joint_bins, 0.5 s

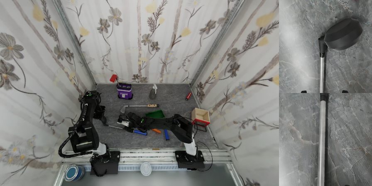R joints 64 118 77 -6 -8 -14, 209 182 67, 15 66 -73, 98 -17 5, 35. L joints 12 88 73 -75 1 -68, 251 359 148, 0 -1 -100, 98 -20 0, 34. Camera -112 73 897, 63 -2 -78, -1 -100 1

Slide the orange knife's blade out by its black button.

116 109 124 82 135 53 93 128 128 128 128 128 128 91
